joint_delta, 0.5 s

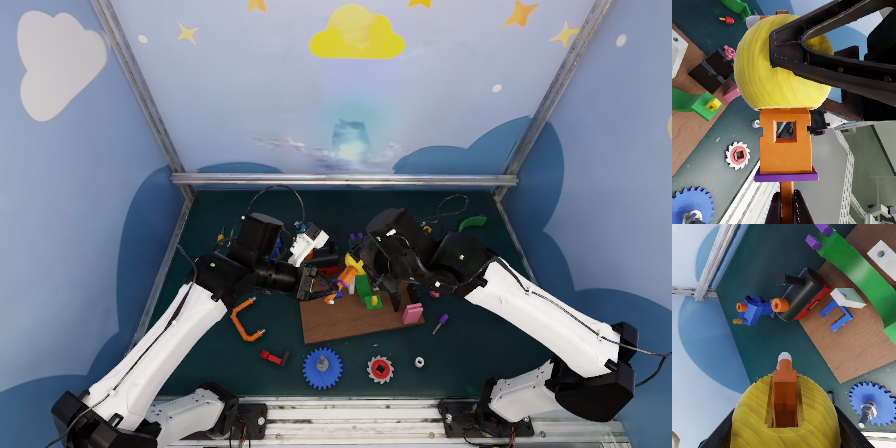R joints 56 84 94 -58 11 88, 245 -6 308, 54 43 -72, -39 -63 -67, 56. L joints -28 66 68 -48 49 -19, 186 57 293, 4 -87 -49, -54 -43 72, 8. Camera -132 60 879, 64 -2 -77, -1 -100 2

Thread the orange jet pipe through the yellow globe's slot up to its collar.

R500500500495502500488 L500503510488501499492
